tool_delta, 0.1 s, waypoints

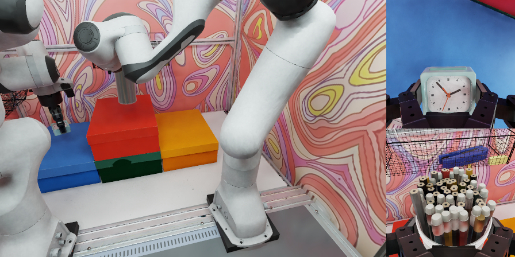R -269 233 833, -5 48 88, 100 3 4, 73. L -536 443 753, -1 100 4, 59 4 -81, 59. Camera 644, 0 52 86, 100 0 0

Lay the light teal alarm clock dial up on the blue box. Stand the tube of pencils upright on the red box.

R487471508505501494500 L501490537496502495477
